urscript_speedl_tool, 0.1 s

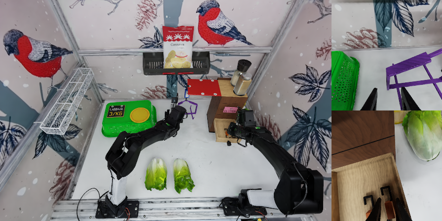R 377 736 488, 9 80 60, 94 14 -33, 21. L 42 701 606, 4 41 91, 100 0 -5, 33. Camera 884, -1 75 66, 100 1 0

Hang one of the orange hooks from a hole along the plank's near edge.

speedl(in_tool([-0.002, -0.003, 0.007, 0.00, 0.00, 0.02]), a=5) # right
rq_move(199) # right
speedl(in_tool([0.000, 0.000, 0.000, 0.00, 0.00, 0.00]), a=5) # left
rq_move(162) # left
